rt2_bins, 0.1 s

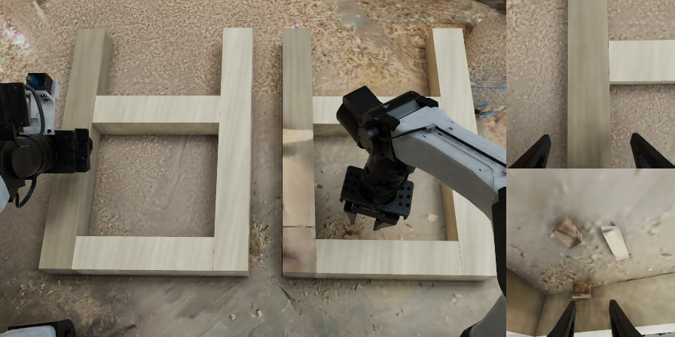R 216 -159 46, -29 7 -95, -30 -95 2, 35. L 335 337 92, 49 0 -87, -2 -100 -1, 78. Camera -1 -1 859, 36 3 -93, 0 -100 -3

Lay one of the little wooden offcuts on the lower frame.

0 127 130 127 129 132 129 158 128 128 128 128 128 128 44
